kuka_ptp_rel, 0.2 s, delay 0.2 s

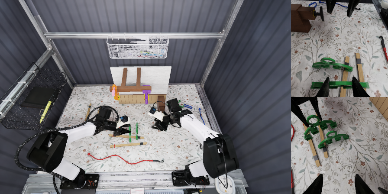R joints 17 82 52 -33 -35 -40, 283 -118 130, 20 66 -73, 92 -38 -9, 49. L joints -25 91 43 -4 47 42, 267 43 102, 7 -85 -53, -100 -9 0, 33. Camera -131 -53 891, 64 -2 -77, -2 -100 0

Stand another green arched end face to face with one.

R: GRIP(49.5)
L: PTP_REL {A1 -0.94, A2 2.60, A3 -0.99, A4 4.57, A5 -0.79, A6 -1.71}
L: GRIP(0.0)
